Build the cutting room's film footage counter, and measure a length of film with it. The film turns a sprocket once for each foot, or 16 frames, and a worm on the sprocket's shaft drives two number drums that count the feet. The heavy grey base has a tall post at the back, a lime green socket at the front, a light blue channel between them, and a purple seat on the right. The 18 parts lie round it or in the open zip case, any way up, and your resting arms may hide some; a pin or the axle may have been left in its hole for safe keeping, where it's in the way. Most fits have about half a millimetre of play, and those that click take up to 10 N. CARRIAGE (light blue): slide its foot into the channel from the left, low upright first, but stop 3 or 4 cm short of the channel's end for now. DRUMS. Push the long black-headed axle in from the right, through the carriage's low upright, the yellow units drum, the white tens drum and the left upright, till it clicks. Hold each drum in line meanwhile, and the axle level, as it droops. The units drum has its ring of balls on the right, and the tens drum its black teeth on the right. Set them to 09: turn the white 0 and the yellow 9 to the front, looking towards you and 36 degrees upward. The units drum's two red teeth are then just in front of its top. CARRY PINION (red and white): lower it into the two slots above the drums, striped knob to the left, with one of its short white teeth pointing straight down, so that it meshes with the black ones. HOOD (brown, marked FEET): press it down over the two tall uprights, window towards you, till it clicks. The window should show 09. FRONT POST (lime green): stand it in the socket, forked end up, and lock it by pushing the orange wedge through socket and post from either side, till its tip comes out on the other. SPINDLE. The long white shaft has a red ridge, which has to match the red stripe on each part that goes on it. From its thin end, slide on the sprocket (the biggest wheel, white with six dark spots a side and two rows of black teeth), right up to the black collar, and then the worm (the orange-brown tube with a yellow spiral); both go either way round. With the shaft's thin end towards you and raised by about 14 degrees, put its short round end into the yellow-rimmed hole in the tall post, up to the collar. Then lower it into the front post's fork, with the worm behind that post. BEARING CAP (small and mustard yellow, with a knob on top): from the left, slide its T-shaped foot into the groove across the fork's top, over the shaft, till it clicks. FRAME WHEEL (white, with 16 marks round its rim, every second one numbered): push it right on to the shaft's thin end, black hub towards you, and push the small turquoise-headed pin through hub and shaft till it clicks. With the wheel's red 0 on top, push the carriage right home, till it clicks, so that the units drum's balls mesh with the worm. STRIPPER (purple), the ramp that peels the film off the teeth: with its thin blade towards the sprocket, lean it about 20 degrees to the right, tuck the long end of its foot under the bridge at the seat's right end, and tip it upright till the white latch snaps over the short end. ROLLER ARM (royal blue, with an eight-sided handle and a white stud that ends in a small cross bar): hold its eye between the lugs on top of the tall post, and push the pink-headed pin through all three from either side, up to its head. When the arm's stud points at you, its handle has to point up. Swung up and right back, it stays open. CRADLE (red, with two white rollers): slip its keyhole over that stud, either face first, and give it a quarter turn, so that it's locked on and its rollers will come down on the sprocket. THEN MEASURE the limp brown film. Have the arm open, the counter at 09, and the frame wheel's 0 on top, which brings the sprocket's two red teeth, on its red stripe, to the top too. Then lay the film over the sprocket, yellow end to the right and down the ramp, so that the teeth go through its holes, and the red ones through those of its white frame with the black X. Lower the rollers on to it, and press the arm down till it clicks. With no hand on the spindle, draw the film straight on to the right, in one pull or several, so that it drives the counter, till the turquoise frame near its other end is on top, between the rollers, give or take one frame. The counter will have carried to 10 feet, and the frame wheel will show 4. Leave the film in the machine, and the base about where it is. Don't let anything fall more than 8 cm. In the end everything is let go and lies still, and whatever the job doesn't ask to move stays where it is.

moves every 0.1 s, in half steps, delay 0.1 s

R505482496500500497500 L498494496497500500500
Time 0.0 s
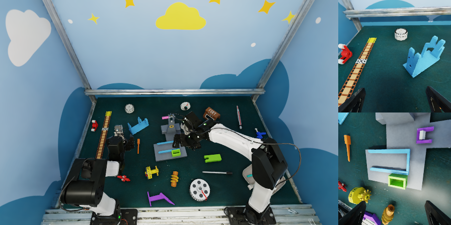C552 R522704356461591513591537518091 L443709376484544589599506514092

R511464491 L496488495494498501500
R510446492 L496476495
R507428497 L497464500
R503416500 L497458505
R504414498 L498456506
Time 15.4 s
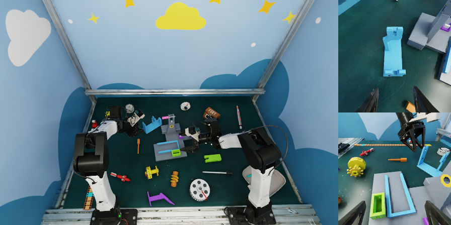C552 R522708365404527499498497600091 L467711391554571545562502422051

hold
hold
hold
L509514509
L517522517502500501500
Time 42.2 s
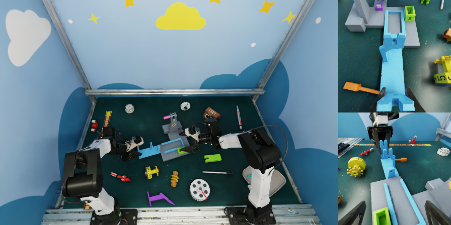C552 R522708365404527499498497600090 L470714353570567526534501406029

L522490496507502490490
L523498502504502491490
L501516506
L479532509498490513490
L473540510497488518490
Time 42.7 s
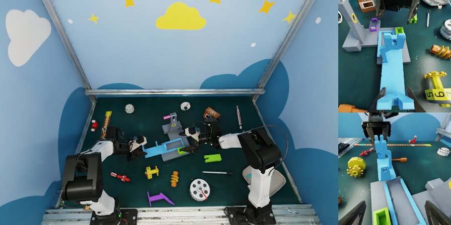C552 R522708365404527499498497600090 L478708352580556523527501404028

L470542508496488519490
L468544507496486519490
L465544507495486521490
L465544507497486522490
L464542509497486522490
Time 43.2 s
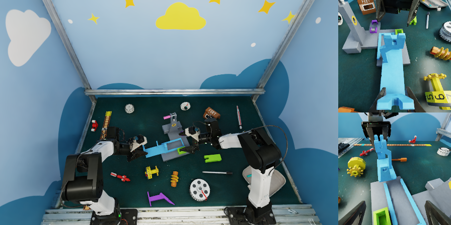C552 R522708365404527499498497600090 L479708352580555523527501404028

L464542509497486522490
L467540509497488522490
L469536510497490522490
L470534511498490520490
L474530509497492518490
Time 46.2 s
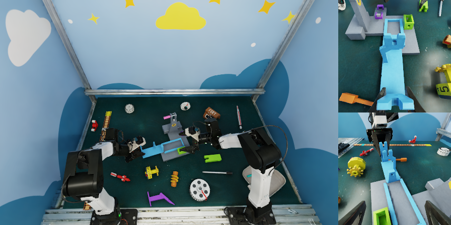C552 R522708365404527499498497600090 L474715355574561528533502406028

L513496495
L516496492
L512496496
L508496499502502494490
L513496499502502494490
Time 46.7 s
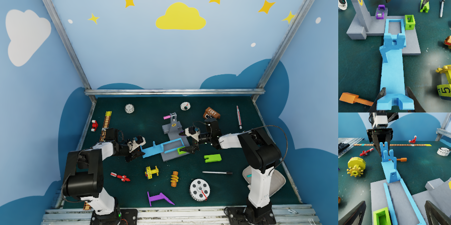C552 R522708365404527499498497600090 L474715355574561528534502406028

L516496499502504494490
L520496497502504494490
L520496499503504492490
L522496501505504493490
L522496501505506493490
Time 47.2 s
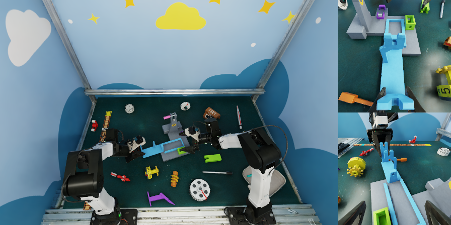C552 R522708365404527499498497600090 L474715355574560529535501406028

L524496500505506493490
L527496500505506493490
L526496501505506493490
L526496501503508495490
L526494501503508495490
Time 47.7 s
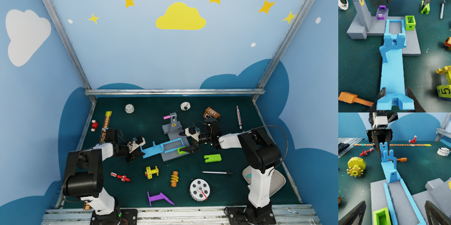C552 R522708365404527499498497600090 L474716355575560529536501407028

L526496501503508495490
L526494501503508495490
L526494501503508495490
L526494501503508495490
L526494501503508495490
L526496501503508495490
L526496501503508495490
L526496501503508495490
L526494501503508495490
L526494501503508495490
L521496498503508495490
L518496495502508497490
L515494496502508497490
L512494494501508498490
L510494492501508498490
L506492492500508500490
L504492491500506500490
L502490490500506500490
L501490488
L498490489
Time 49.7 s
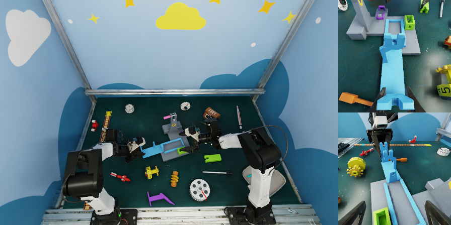C552 R522708365404527499498497600090 L474715355575560529534502406028

L496488488499504502490
L495488489
L493486493
L493484495
L500484497
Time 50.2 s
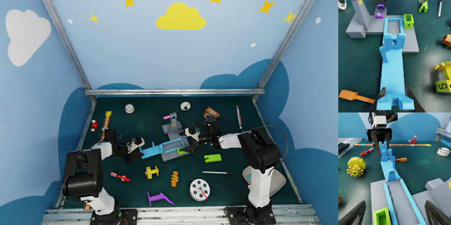C552 R522708365404527499498497600090 L473715354574561527534501406028

L506486499
L510488500
L513488502
L514490500
L516492499
L516492499
L514492498
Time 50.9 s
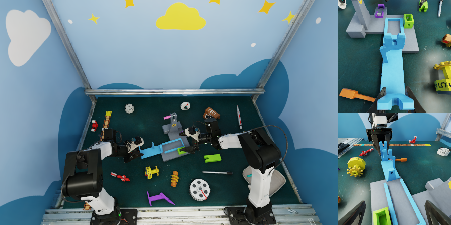C552 R522708365404527499498497600090 L473715354574561527534501406028

L512492496
L512492496
L512492496
L512492496
L511492495
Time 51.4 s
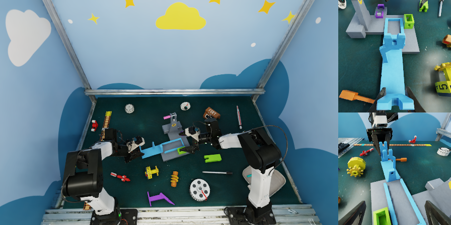C552 R522708365404527499498497600090 L474715354574562527534501406028

L506492495
L505494496
L502494497
L504496498
L504496498
L504496498
L504496498
L502496497
L502496497
L504496498
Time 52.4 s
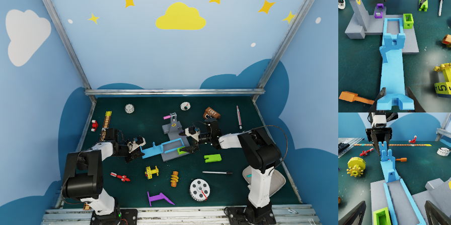C552 R522708365404527499498497600090 L474715354573562527533502406028

L503496500
L502496501
L502496501
L503496502503502495490
L504494505503502495490
L504496505505502496490
L505496506505500496490
L506498509505500496490
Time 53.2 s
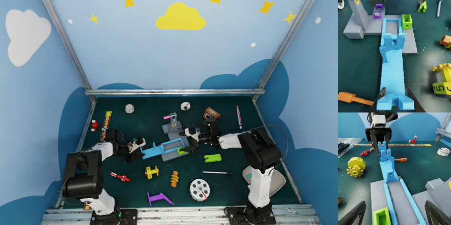C552 R522708365404527499498497600090 L474715353574562526533501406028

L506496512505500496490
L507496515
L506498516
L508498510
L508498506
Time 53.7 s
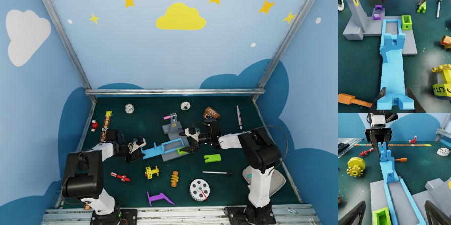C552 R522708365404527499498497600090 L475715353574561527533502406028

L508500503
L508498503504502498490
L505496506
L503496510502500497490
L506496509
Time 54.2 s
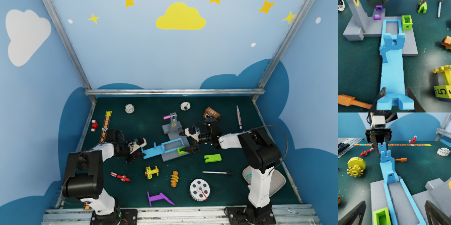C552 R522708365404527499498497600090 L475715353574561528533502406028

L509496509
L510496510503502495490
L510498510
L510498507503502495490
L511498508502500494490
L513498506502500494490
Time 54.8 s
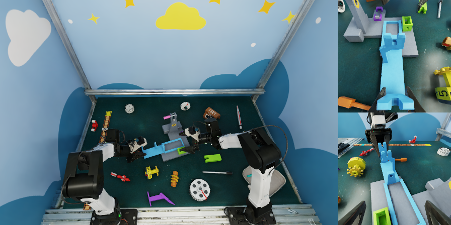C552 R522708365404527499498497600090 L476715354575560528533503406028

L511500505502502494490
L511498505
L509498504
L509498504
L509498504
L509498504
L509498504
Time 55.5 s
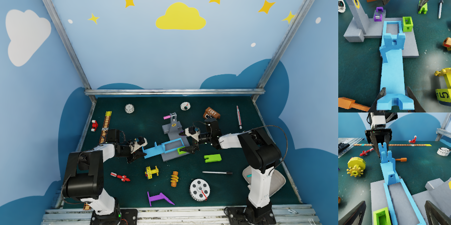C552 R522708365404527499498497600090 L477715354575560528533503406028

L508498503
L506496502
L505496503
L503494502
L503494502
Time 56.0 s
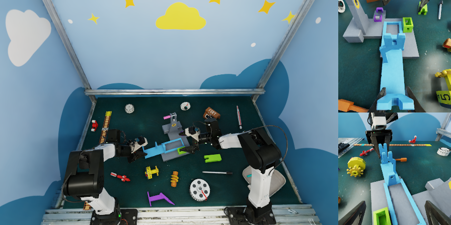C552 R522708365404527499498497600090 L477716354575559528534502406028

L503494502
L503494502
L503494502
L503494502
L503494502
L503494502
L502498504
L503502507
L506502509
L510500510
L513500509504500501490
L516500512
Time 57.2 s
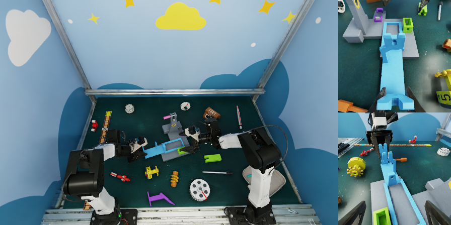C552 R522708365404527499498497600090 L477716354576559528534501406028

L520500514
L524500514
L518502510
L513504506
L505506503
L500506503
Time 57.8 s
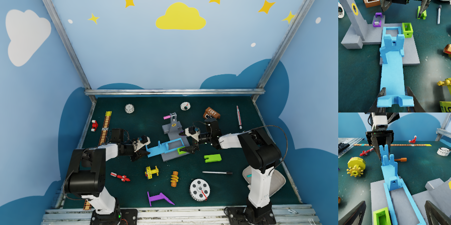C552 R522708365404527499498497600090 L482715356577557528532502405028

L496506502
L496506502
L496506502
L496506502
L496506502
L494506501
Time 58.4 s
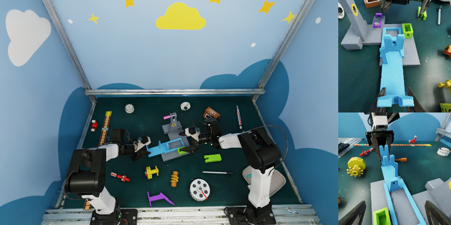C552 R522708365404527499498497600090 L482715356578557528532502405028

L494506501
L494506501
L494504501
L494504501
L494504501
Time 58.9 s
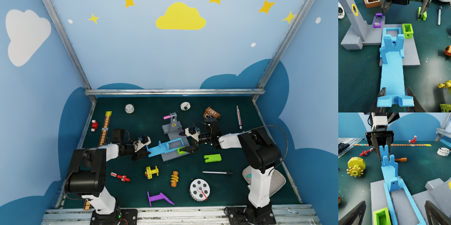C552 R522708365404527499498497600090 L482715356578557528533502406028

L493504503500500503490
L494502505502500501490
L495502504
L497502505502500497490
L495502507
L495504507
L500504507
L504504508503500495490
L509504509
L512502511
L515502513
L520502514
L520502514
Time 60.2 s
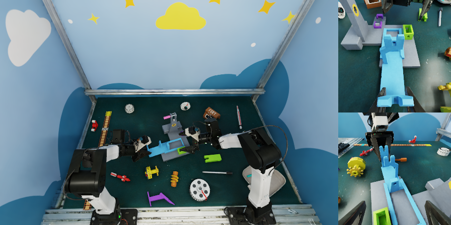C552 R522708365404527499498497600090 L483715356578556529534502406029

L518504515
L517504514
L518504515
L520504514
L521504512501502498490
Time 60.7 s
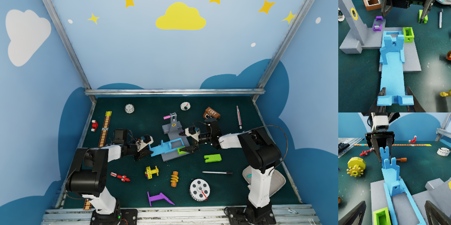C552 R522708365404527499498497600090 L486715357578555529533502406029

L518504510
L513506509
L511506508
L509506509
L509504509
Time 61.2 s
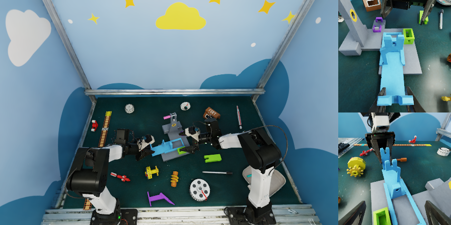C552 R522708365404527499498497600090 L487715358578555529533502406028

L507504507
L507504507
L504504505
L504504505
L504504505
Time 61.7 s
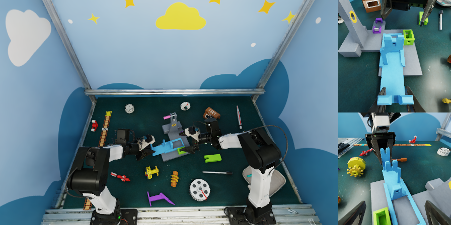C552 R522708365404527499498497600090 L488715358579554529533502406028

L502504504
L502504504
L502504504
L502506504
L501504506
L502504504
L502504504
L500504507501502498490
L497502508502500497490
L500502507
L504502508
L508502510
L510502510
L512504511
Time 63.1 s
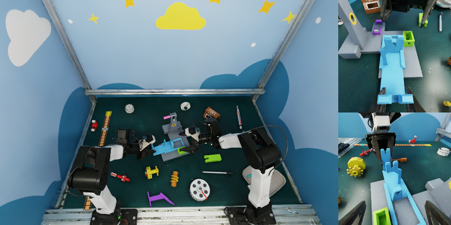C552 R522708365404527499498497600090 L489715359580553529533502405029

L514504512
L515504513
L515504513
L516504512
L518504510502500501490
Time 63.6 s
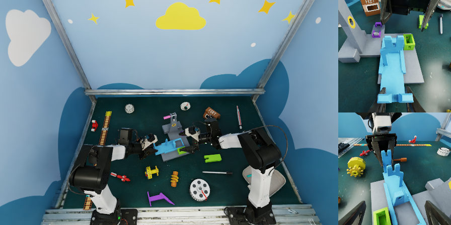C552 R522708365404527499498497600090 L492715360580552529533502405029

L513504509
L507504507
L505504506
L504504505
L504504505
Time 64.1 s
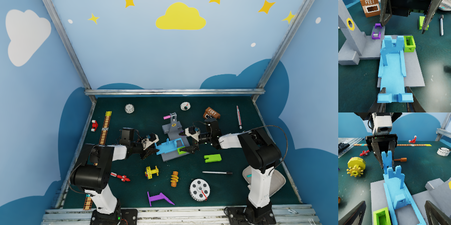C552 R522708365404527499498497600090 L493715360581552529533502406029

L504504505
L504504505
L504504505
L504504505
L504504505
L501504506
L501504506
L502504504
L502504504
L502502504
L503500502502500501490
L503500502502500501538
L503500502502500501538
L502502501500500500532
L482510505493492503500
L479514505490490503500
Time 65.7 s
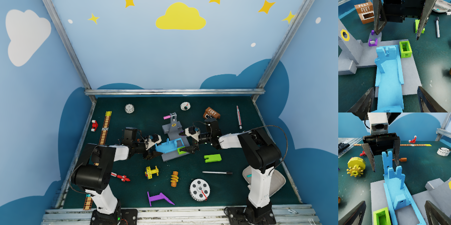C552 R522708365404527499498497600090 L497713360583549528528507404065

L480514503490492503500
L484514501490492503500
L488512499492494504500
L494508498493496503500
L496506499
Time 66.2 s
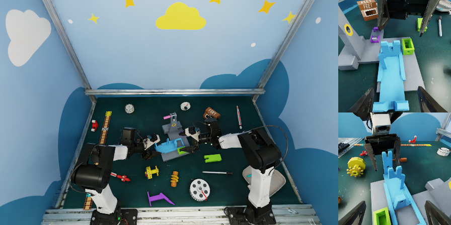C552 R522708365404527499498497600090 L495715360582551528531504405065

hold
hold
hold
hold
hold
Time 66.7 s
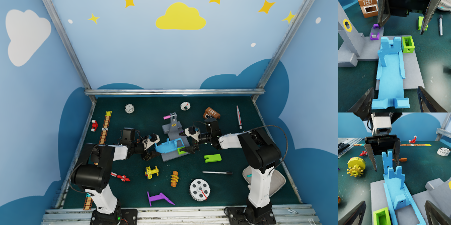C552 R522708365404527499498497600090 L494715360581552528532503405065

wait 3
R502506494498498496460 L489494495
R504512488494496491460 L476490486500502500500
R508512489492496490460 L471484482
R513508495495498489460 L473476479501506498500
R517504500500498490464 L482468477504508498500
